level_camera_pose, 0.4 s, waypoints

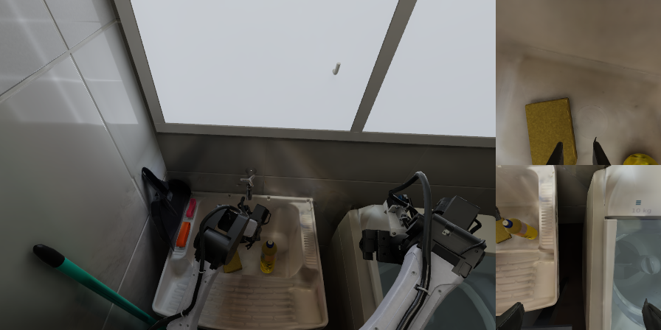R 328 561 278, 6 88 47, 99 -1 -10, 92. L -13 973 535, -17 89 42, 98 11 16, 21. Camera 1119, 0 71 70, 100 -1 0
R582640319506588547599499490092 L497743384483589542598511516021

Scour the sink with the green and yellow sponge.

L497743384483589542598511516012
